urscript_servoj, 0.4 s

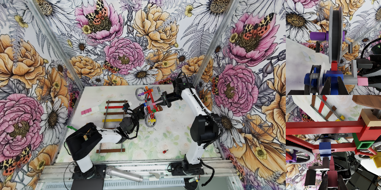R joints 6 106 97 -71 -58 57, 356 -124 244, 2 85 -53, -71 -36 -61, 15. L joints -52 104 43 67 -23 -43, 351 -32 221, 88 -48 9, -39 -59 71, 10. Camera -98 -26 885, 63 -1 -77, -3 -100 0
servoj([0.0997, 1.8448, 1.6881, -1.2376, -1.0039, 0.9940]) # right
rq_move(214) # right
servoj([-0.8999, 1.8164, 0.7420, 1.1608, -0.3961, -0.7565]) # left
rq_move(228) # left

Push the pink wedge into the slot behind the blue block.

servoj([0.1068, 1.8444, 1.6857, -1.2562, -1.0287, 0.9820]) # right
rq_move(255) # right
rq_move(255) # left
